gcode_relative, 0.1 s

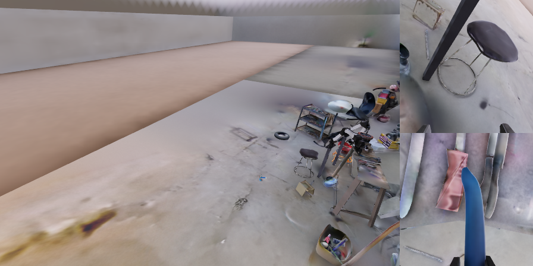R 428 -537 870, 44 7 -90, 54 -82 20, 19. L 107 124 631, -31 -88 -35, -86 10 50, 54. Camera 933 -3725 2513, -70 52 -49, 59 80 0

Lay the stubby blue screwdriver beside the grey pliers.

T1 G91 G1 X10.2 Y-13.5 Z-8.5 A1.9 B-1.7 C-1.5 S0.0
T2 G91 G1 X0.0 Y0.0 Z0.0 A0.0 B0.0 C0.0 S54.3
